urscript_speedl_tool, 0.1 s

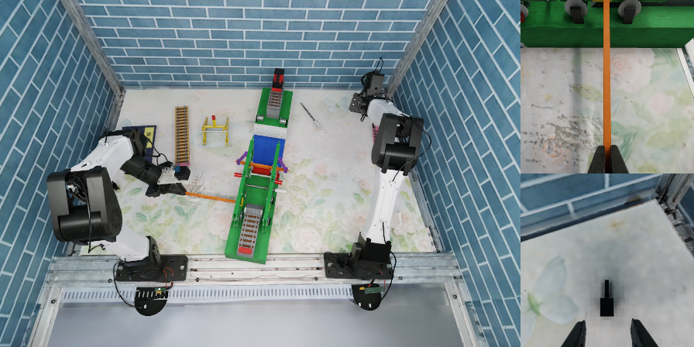R 423 830 786, 23 71 67, 94 1 -34, 37. L -219 777 374, 63 77 -11, -17 -1 -99, 6. Camera 890, 2 87 49, 100 -2 0

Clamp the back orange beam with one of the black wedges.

speedl(in_tool([-0.002, 0.001, 0.029, 0.00, 0.04, 0.00]), a=5) # right
rq_move(151) # right
speedl(in_tool([0.012, -0.023, 0.011, 0.03, 0.04, 0.04]), a=5) # left
rq_move(255) # left
